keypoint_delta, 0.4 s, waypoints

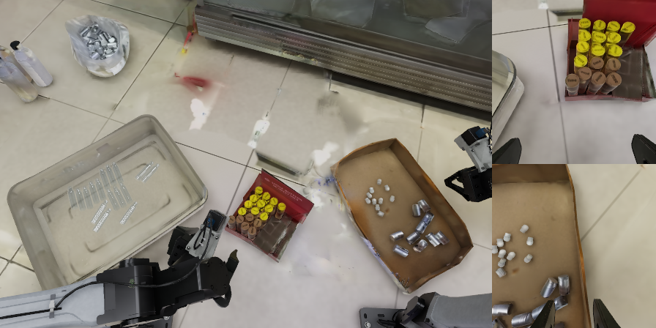R 493 667 292, -18 90 40, 94 4 34, 33. L -61 666 144, 34 72 61, 87 0 -49, 92. Camera 800, 1 90 45, 100 -1 0

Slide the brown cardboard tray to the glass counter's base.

R514525508492497496480498501 L526530482506491504508489509
